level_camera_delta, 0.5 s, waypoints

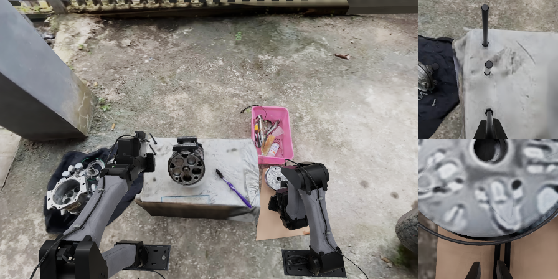R 314 1059 200, 4 86 51, 98 7 -19, 18. L -257 766 301, 3 85 52, 100 -3 0, 7. Camera 1106, -2 89 45, 100 2 0

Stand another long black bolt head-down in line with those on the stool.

R514510476491506495499 L496503502500498503493
